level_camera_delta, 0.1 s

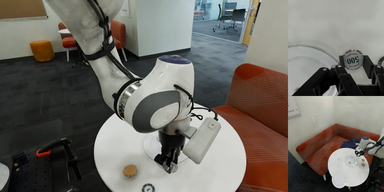R 65 453 334, 3 100 1, -64 2 -76, 38. Camera 509, -2 51 86, 100 5 0

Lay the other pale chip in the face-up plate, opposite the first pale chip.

R511502568499535503482
